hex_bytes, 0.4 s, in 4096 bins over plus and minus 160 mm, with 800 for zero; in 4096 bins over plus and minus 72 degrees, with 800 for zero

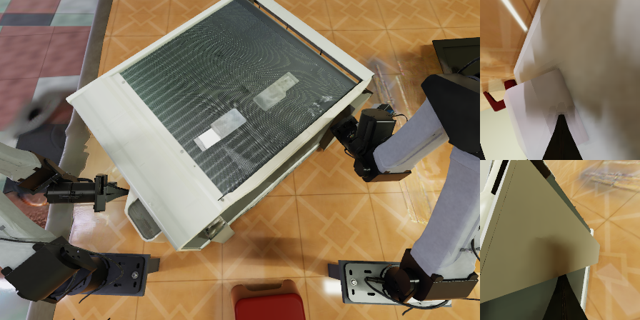R 297 634 357, 2 61 79, 69 57 -45, 0. L -339 692 163, 89 43 12, 6 -38 92, 0. Camera 887, -1 93 36, 100 1 0

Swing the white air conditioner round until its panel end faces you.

85180581780B7F8801FFF7D87EF818812802801FFF
